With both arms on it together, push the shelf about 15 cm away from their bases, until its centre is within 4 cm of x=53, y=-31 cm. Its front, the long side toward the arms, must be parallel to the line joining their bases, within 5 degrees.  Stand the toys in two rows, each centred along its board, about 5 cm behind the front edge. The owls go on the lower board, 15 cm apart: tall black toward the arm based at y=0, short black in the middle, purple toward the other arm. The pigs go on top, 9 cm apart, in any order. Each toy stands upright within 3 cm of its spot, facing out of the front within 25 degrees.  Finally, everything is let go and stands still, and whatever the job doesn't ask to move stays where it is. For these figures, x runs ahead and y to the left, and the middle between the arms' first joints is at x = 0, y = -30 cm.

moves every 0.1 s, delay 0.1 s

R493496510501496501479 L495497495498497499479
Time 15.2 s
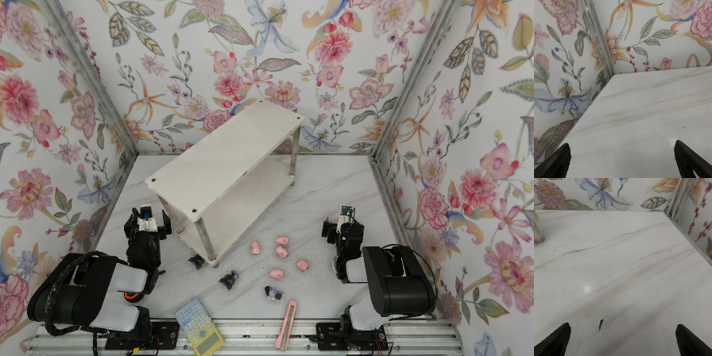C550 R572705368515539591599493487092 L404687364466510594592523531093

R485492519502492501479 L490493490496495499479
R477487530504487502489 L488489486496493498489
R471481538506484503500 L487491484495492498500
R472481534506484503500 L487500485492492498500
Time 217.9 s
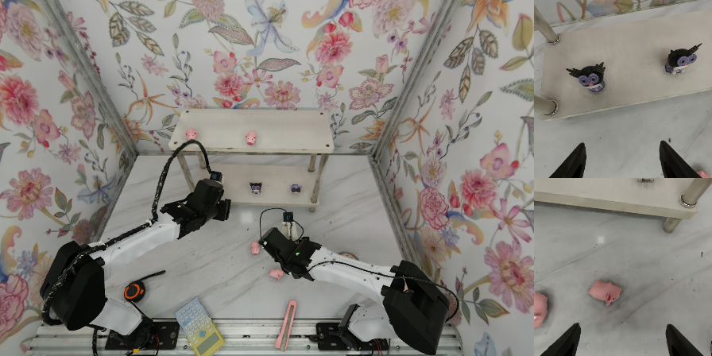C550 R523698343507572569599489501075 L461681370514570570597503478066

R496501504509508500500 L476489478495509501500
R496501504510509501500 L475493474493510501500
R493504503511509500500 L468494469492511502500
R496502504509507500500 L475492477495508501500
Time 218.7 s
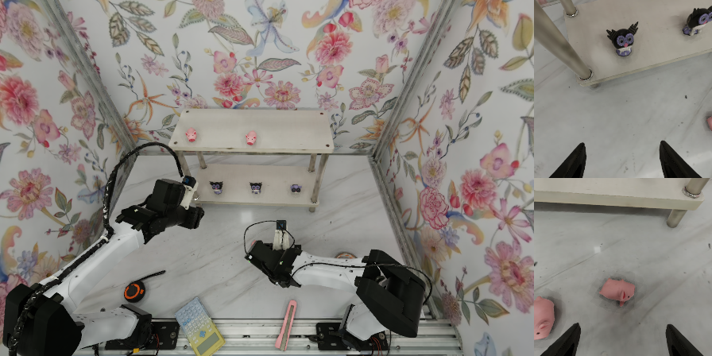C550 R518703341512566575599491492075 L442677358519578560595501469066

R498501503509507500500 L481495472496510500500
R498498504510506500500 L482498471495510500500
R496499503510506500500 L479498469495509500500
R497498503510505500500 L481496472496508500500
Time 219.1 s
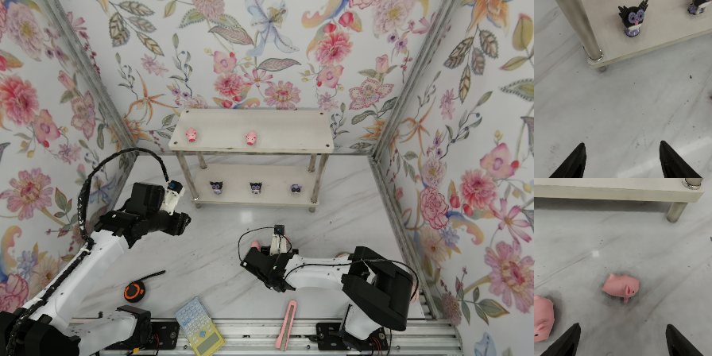C550 R517706340515563576599491488075 L433676351520580556594501466066

R497497504510505500500 L488497474497509500500
R498495505509505500500 L492499477497508499500
R498496504508505500500 L494500480498507499500
R499495504508504500500 L496499483498506499500
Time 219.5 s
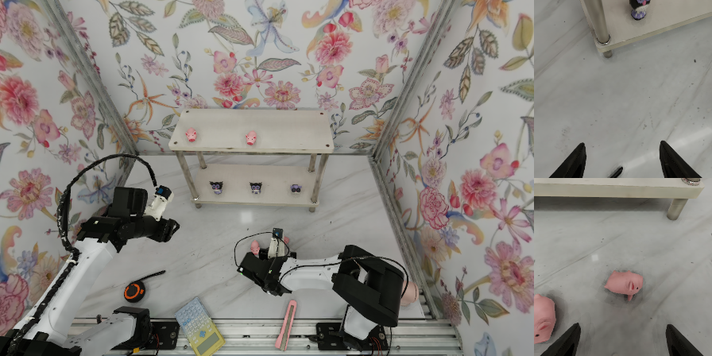C550 R516708340517561578599492485075 L428676346522582553593500462066

R498494505508503500500 L498498486499506499500
R498493505508503499500 L498497487499505499500
R498494505508503499500 L497496488500505499500
R498495504507503498500 L497496488500505499500
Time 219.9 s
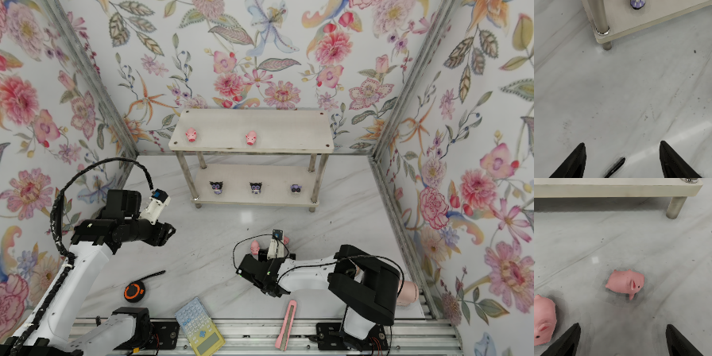C550 R515708340517559579598493484075 L426676343522583551592500460066

R498493505507503499500 L499496489500504498500
R498492505507502499500 L502496491500504498500
R499491505507502499500 L503497493500504498500
R499491505506502499500 L504496495501503498500
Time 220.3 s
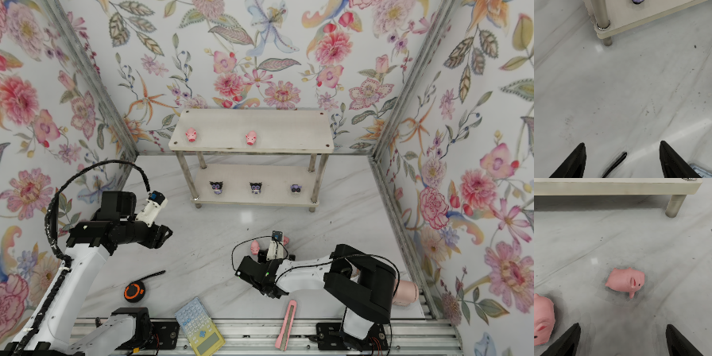C550 R515709340518559579598493483075 L425676342523584550591500459066

R499491505506502499500 L503496495501503498500
R500492505506502498500 L503496496501503498500
R500493504505501498500 L503496496501503498500
R500495503503501498500 L503496496
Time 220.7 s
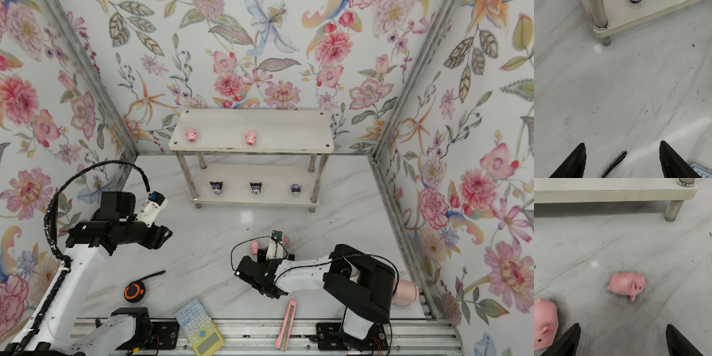C550 R515708340519556581598493482075 L425676341524583550591499458066

R500497502 L503497498
L501498499
R502501499 L500499500
R502501499
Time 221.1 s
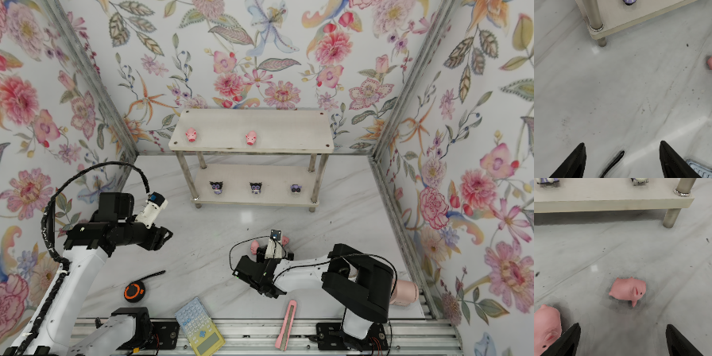C550 R514706341520554582598494481075 L426675340526583550590498456066

R502502499
R501501499
hold
hold
